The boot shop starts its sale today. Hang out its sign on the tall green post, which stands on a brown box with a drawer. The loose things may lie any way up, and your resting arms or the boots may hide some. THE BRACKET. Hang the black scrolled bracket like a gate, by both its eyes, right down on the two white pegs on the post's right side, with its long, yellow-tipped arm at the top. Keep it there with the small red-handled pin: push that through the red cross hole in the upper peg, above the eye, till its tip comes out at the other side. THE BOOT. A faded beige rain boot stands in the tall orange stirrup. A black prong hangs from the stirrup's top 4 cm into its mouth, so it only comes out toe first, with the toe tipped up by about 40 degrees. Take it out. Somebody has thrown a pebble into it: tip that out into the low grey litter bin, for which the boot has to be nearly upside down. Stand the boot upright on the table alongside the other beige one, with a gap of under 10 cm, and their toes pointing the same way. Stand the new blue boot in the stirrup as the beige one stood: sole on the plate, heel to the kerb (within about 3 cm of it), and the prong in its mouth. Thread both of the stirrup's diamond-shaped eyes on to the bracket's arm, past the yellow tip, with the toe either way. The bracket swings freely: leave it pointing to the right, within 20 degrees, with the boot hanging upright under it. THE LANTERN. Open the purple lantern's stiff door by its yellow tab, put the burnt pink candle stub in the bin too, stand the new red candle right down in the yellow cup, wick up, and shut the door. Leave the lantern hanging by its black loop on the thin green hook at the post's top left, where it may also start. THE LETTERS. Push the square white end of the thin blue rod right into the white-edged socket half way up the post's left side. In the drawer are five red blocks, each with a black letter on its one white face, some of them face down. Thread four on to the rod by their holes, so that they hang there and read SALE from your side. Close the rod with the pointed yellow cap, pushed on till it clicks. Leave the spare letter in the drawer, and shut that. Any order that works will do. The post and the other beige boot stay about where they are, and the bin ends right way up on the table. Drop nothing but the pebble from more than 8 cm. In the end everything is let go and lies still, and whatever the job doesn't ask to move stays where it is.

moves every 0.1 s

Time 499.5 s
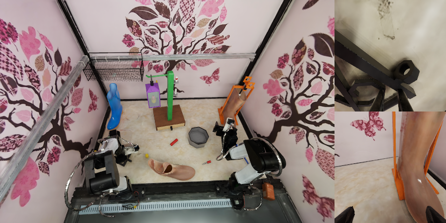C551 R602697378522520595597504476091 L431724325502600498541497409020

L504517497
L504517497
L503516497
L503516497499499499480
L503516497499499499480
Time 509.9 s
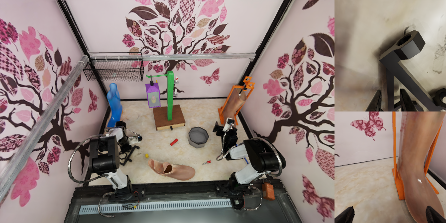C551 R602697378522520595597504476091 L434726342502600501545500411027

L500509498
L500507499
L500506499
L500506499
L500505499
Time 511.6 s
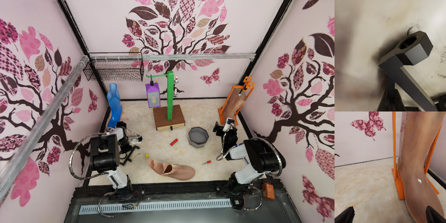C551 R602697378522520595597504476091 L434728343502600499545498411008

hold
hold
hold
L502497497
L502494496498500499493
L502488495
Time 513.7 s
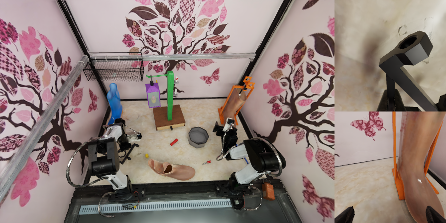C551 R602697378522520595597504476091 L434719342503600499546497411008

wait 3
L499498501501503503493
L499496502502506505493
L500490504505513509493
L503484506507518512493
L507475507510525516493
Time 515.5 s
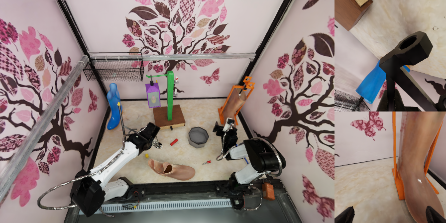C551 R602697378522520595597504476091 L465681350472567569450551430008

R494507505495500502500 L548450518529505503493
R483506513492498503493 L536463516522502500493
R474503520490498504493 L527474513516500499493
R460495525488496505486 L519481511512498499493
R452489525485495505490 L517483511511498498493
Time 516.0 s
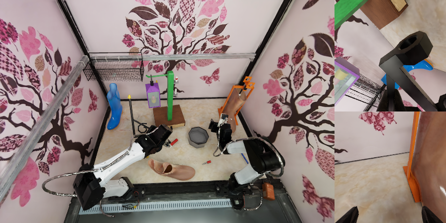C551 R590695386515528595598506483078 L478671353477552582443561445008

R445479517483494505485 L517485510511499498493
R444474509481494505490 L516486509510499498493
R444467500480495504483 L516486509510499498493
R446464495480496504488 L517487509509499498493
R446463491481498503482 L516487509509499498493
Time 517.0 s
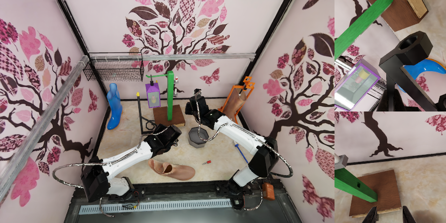C551 R536655384487552585598517505029 L490667356480543588441566454008

R473475438485496494500 L532485514513500503493
R479472435486495495500 L543484517515501506493
R477470442487496498500 L556494522516502511493
R472466451489496502500 L564502525515503515493
R467475473492498505500 L556509525513501515493
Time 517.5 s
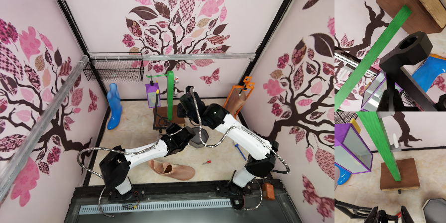C551 R518634363473558577596524516027 L509670362481531593428560465008

R465489489494500505500 L546512522512500513493
R473502500495501503500 L529507516510498508493
R479505504497501501500 L519505511508498505493
R491505501 L510498506506497501493
R497501499 L505494504505497499493
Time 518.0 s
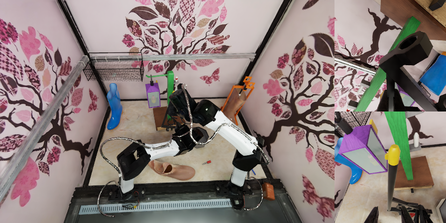C551 R508632363469559575594529516027 L519676367480524595420552470008

R500500498 L503494502505497499493
L502496501504498499493
L501498501504498500493
R500502499 L501499501504498499493
R500503499 L501500501503498500493
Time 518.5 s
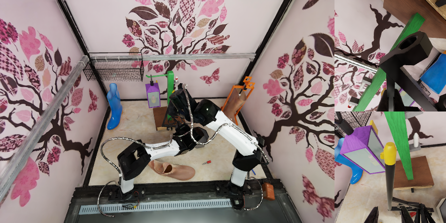C551 R509631362469559575594529516027 L520674367479522595421554470008

R500503500 L500502500
L500502500
hold
hold
hold
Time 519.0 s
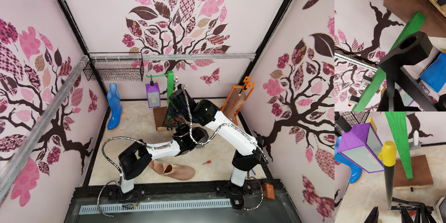C551 R508632362470560574595529515027 L520674367478520595422554470008

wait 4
R499499503500500501500
R497499505501500502500
R494502511501501503500
R491505515501501503500
R490510519
R491513522
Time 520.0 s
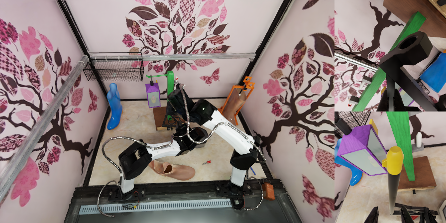C551 R506634365470559575594530514027 L520674367478520595422554470008

R493512519
R494511516500499501500
R495511511
R496511509499499499500
R497510506
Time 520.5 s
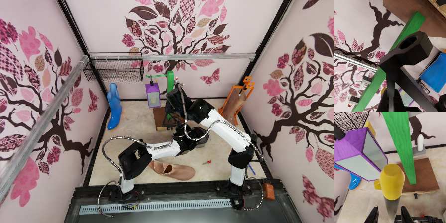C551 R505636369470558576594531513027 L520674367478520595421554470008

R497509505
R498506504499499499474
R499505504500499499474
R498503504500498500490
R497503503500498500490
R497503503500498500490
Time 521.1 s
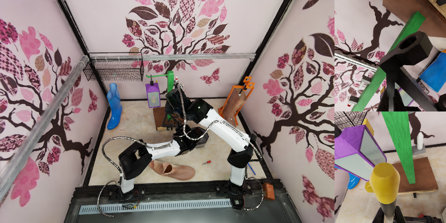C551 R505637370471559575594530513012 L520674367477520595422554470008

R497503503
R497503503
R498502502
R498501501 L502498498
L502498498
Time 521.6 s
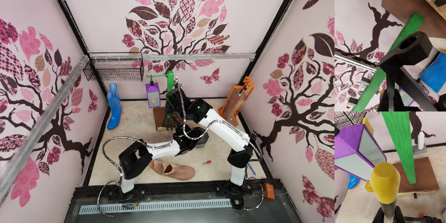C551 R505638370470559575594531513012 L520675368477521595421554469008

L502497498
L502497498
L501497498
L501497498500500500520
L501497498500500500520
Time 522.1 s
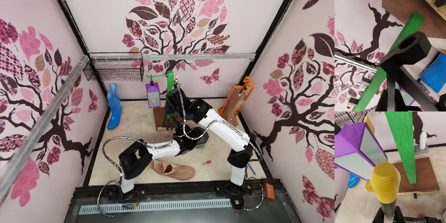C551 R504638371469559575594530515012 L521675367478521595421553470018

L501497499501500499516
R503497499 L495497504
R504497499499503502490 L493497506501497498500
R504497499499503502490 L493497506501497497500
R504497499 L492498500501497498500
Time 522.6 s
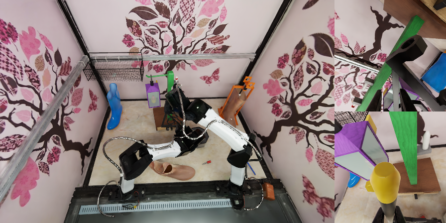C551 R504639371469559574594530516012 L521675366479521596420552471026

R504497499 L492499493500496499500
R504497499 L495498479500497499500
R503497499 L498496468
R502496500 L502490462499500491500
R502496500 L503485461498501483500
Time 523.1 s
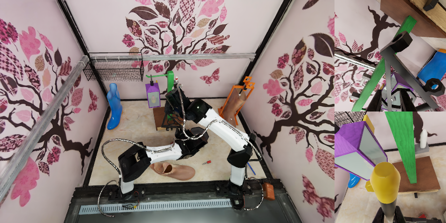C551 R505638370470559574594531514012 L521674358478523595422554469026

R501497500 L489478473495500470500
L478476482493501460500
L468476487491501454500
L463481489489500453500
L465487490488499455500
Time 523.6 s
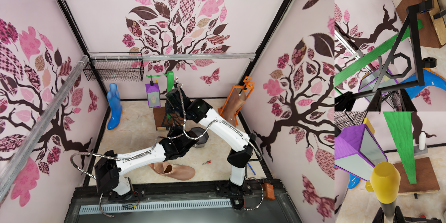C551 R505638371470559575594531514012 L509659352492533594459585467026

L469490489488500455500
L471491488488500455500
L472490487488500455500
L475487488489500454500
L478487489489500453500
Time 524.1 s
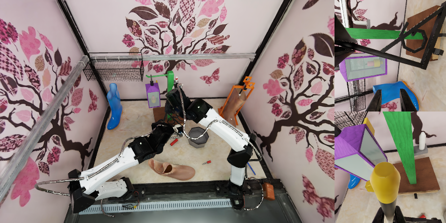C551 R505638371470559575594531514012 L493647349510538592514591461026

L479488492488500453500
L481488494488499453500
L482488499488498453500
L484488502488498453500
L483484507489497452500
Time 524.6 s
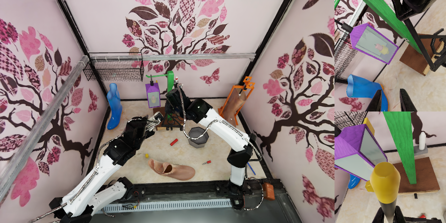C551 R505638371470559575594531514012 L477639350519536591565565461026

L483479509490497451500
L482474511492497451500
L481472512493497451500
L482474511495498457500
L484476511496498462500
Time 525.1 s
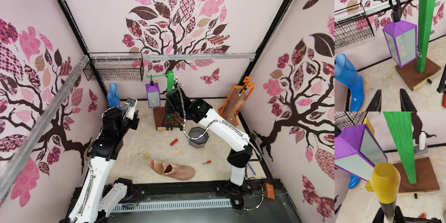C551 R505638371470559575594531514012 L460630356520530593595519474026

L490482509498500474500
L493487507500500483500
R501499500498500504490 L501492504500503490500
R502496501496500509490 L506494503501504494500
R511490503492500518490 L508494503501505496500
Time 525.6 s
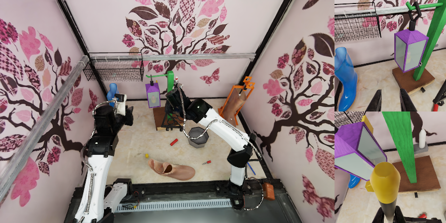C551 R505639371469561573594533512012 L455627357520528594598502479026

R520480504489500526490 L508495503501504497500
R538463508487500536490 L507495503501504497500
R548447509487499543490 L507496502501504497500
R555438512489498547490 L506496502501503498500
R555437514490496548490 L504496501502502499500
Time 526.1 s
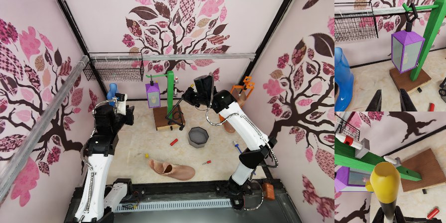C551 R528629381453556568574567495012 L457627358523528593597500476026

R552442516493494547490 L502496501
R551447518495492546490 L502497501
R553452521499493539490 L501499500
R555450523504494533490
R554446530510498528490
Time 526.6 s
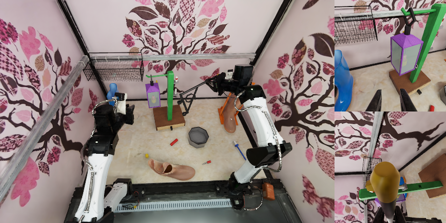C551 R559615395438534571534593485012 L457626358524526594597500475026

R553446541513503524490
R534449545513506523490 L499502500
R518451545513507523490 L499502500
R500459534511505520490 L499502500
R492463526510504517490
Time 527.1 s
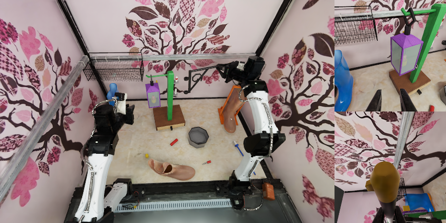C551 R573604414442512581508599491012 L457626358524526594597500475026

R482470513508503511490
R476475504507501507490
R473480497506500504490
R475483495505499502490
R482485494505499502490
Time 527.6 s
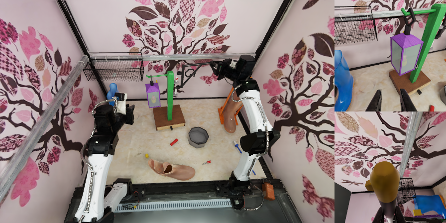C551 R564601417443506582501600493012 L457626358524526594597500475026

R487486494505498501490
R491487494504498501490
R494488494504497501490
R495488494504498501490
R496488494504498501490
R496488494504498501490
R496488494504497501490
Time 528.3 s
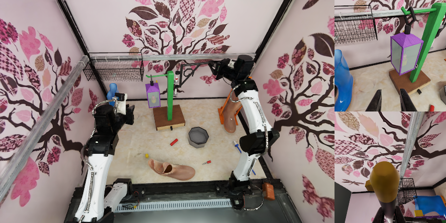C551 R562601416443505582501600494012 L457626358524526594597500475026

R496488494504498501490
R497490495503498501490
R498492495502498501490
R499493496
R500494496
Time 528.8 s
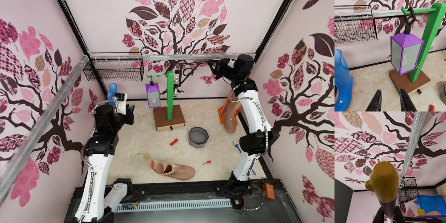C551 R561600416442503581500600496012 L457626358524526594597500475026

R500495497
R501495497
R501495497
R501495498
R501495498
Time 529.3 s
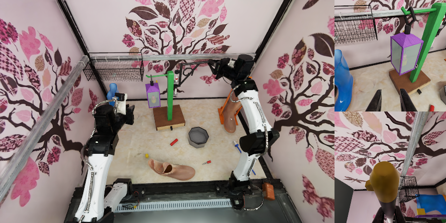C551 R561599416441503581500600496012 L457626358524526594597500475026

R501497498
hold
R500502500
R500504501
R500505502
R500505502
R500504502
R500504502
R500504502
R500504502
R500504502
R500504502
R500504502
R500504502
R501503502
R501503502
R500503502
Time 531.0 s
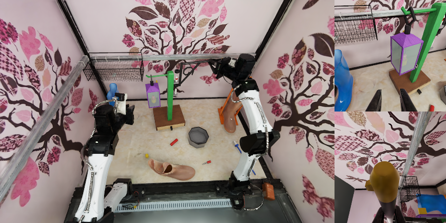C551 R561597415441502581500600497012 L457626358524526594597500475026

R500503502
R500502502
R500502501501500500490
R499501500
R500500499
R501492495504500500490
R501490493505500500490
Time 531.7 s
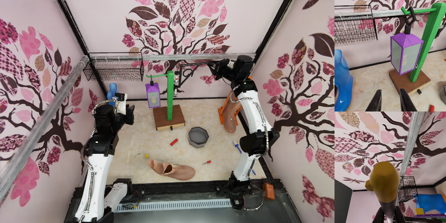C551 R561601416441505581500600494012 L457626358524526594597500475026

R501489491505500500490
R501486489505500500490
R501484490505500500490
R501483490506500500490
R501483491506500500490
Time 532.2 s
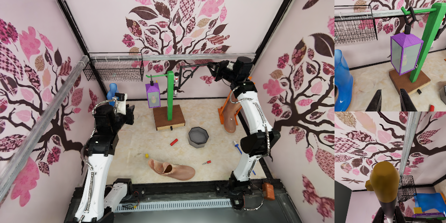C551 R560603415441505580500600493012 L457626358524526594597500475026

R501483491506500500490
R501482492506500500490
R501482492506500500490
R501484492505500500490
R500488494504500500490
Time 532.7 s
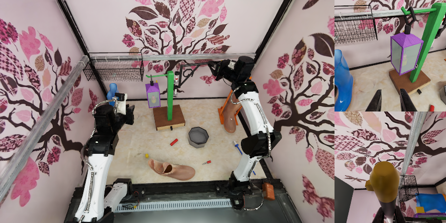C551 R561599414441502581499600497012 L457626358524526594597500475026

R500494497
hold
R500504503
R500505503
R500505503
R500505503
R500505503
R499505503
R499505503
R500505503
R500504503
R500504503
R500504502
R500504502
R500504502
R499504502
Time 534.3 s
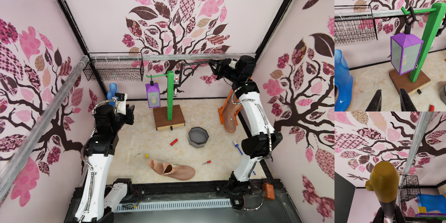C551 R561598413441500581500600499012 L457626358524526594597500475026

R500503501
hold
hold
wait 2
R500503500
R500506500
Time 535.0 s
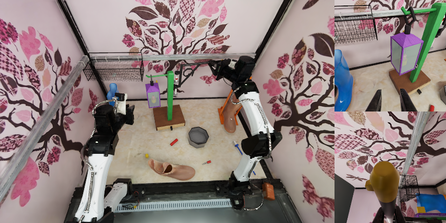C551 R561600414441502581500600497012 L457626358524526594597500475026

R501507499
R501502497
R501491494505500500490
R501492493504500500490
R501494493504500500490
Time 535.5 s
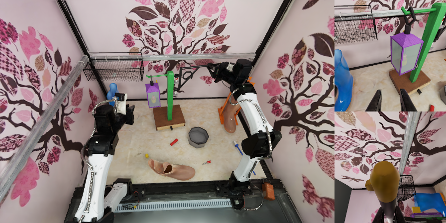C551 R560604415440504580500600496012 L457626358524526594597500475026

R501494493504501500490
R501496494503501500490
R501498495
R502498495
R502500496
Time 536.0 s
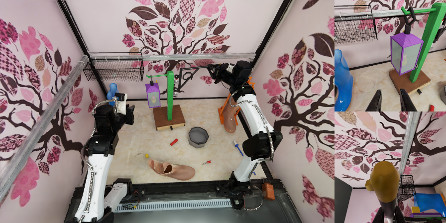C551 R560605414440502580500600497012 L457626358524526594597500475026

R502503497
R502504497
R503503496
R503501496
R503500495
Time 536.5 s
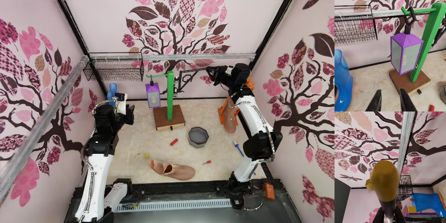C551 R560609414440502580500600497012 L457626358524526594597500475026

R503500495
R503501495
R503500495
R503499495
R502501495
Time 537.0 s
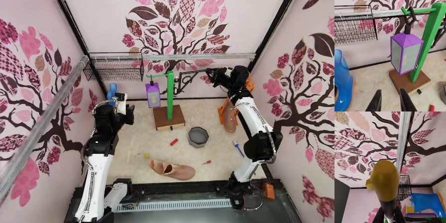C551 R560612414440502580500600498012 L457626358524526594597500475026

R502502496
R502502496
R502501497
R502501497
R502501497
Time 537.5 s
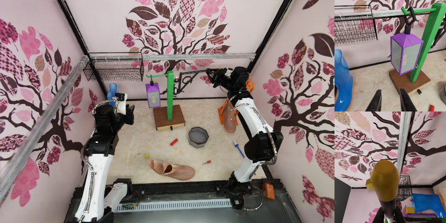C551 R561612414440501580499600498012 L457626358524526594597500475026

R502501497
R501501498
R500501498
hold
hold
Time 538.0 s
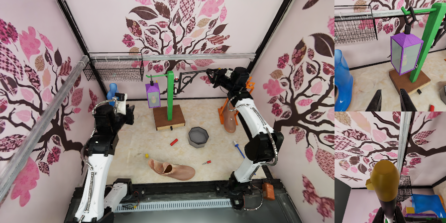C551 R561612413441500581499600499012 L457626358524526594597500475026

hold
hold
R500501499500499499518
R500501499500499499518
R500501500500499499515
R500496499
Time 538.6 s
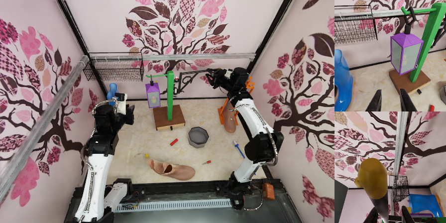C551 R561614413441503581502600498028 L457626358524526594597500475026

R500494499
R500494500
R501493500501500502500
R502492500501501503500
R503492498501501503500
